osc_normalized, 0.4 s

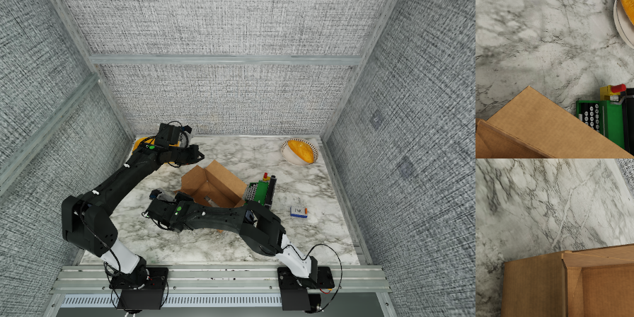R 270 168 139, 81 13 -57, 56 -50 66, 2. L 399 91 241, 48 -57 -67, -23 -82 52, 0. Camera -125 -52 873, 63 -1 -78, 0 -100 0

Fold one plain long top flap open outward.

[-0.012, 0.004, -0.017, 0.005, 0.031, 0.005, 0.27, 0.000, 0.000, 0.000, 0.000, 0.000, 0.000, 1.00]
